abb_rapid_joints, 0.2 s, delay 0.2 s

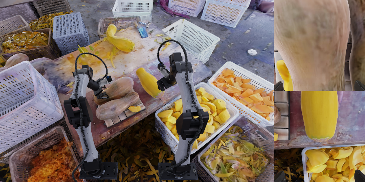R joints 3 114 121 -78 -9 -27, 438 -171 231, 31 17 -93, 52 -85 2, 91. L joints 10 131 120 -76 29 76, 464 220 119, 13 -47 -87, -92 -38 6, 93. Camera -80 -22 927, 56 3 -83, 1 -100 -3
T_ROB_R: MoveAbsJ [3.0,113.6,120.9,-78.2,-8.8,-27.2], vmax, fine, tool0;
T_ROB_R: g_MoveTo 91.2;
T_ROB_L: MoveAbsJ [10.0,130.8,120.3,-76.3,29.3,76.2], vmax, fine, tool0;
T_ROB_L: g_MoveTo 92.8;

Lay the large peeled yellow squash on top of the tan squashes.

T_ROB_R: g_MoveTo 91.1;
T_ROB_L: MoveAbsJ [11.4,133.3,123.6,-81.1,25.3,76.9], vmax, fine, tool0;
T_ROB_L: g_MoveTo 93.2;
